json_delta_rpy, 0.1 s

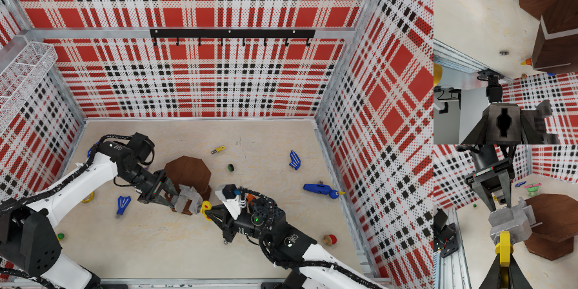R 177 -48 213, 41 87 -25, 84 -47 -25, 8. L 227 62 185, -22 -70 -68, 91 -39 10, 31. Camera -124 -61 876, 64 -1 -77, -1 -100 1

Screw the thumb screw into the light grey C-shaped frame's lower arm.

{"right": {"position": {"x": 0.0, "y": 0.3, "z": 0.2}, "rotation": {"roll": 2.4, "pitch": 5.5, "yaw": -1.7}, "grip": 0.00}, "left": {"grip": 0.00}}
